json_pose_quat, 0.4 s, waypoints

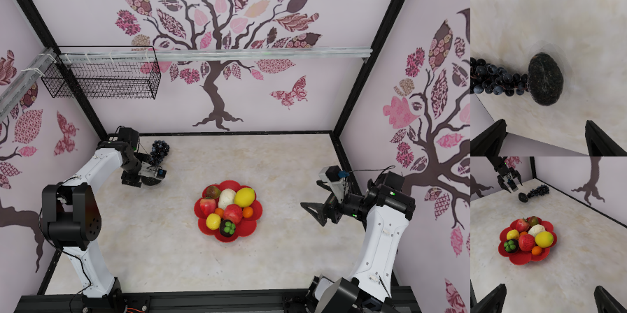R 236 -286 274, 58 68 -44, 75 -66 -2, 92. L 442 296 104, 33 3 -94, -92 22 -32, 80. Camera -126 -54 888, 64 -1 -77, -2 -100 0
{"right": {"position": [0.236, -0.286, 0.274], "rotation": [0.225, -0.774, -0.348, -0.479], "gripper": 0.092}, "left": {"position": [0.442, 0.296, 0.104], "rotation": [0.139, -0.619, 0.767, -0.094], "gripper": 0.080}}

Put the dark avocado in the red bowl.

{"right": {"rotation": [0.225, -0.774, -0.348, -0.478], "gripper": 0.093}, "left": {"position": [0.467, 0.287, 0.037], "rotation": [0.130, -0.606, 0.777, -0.106]}}
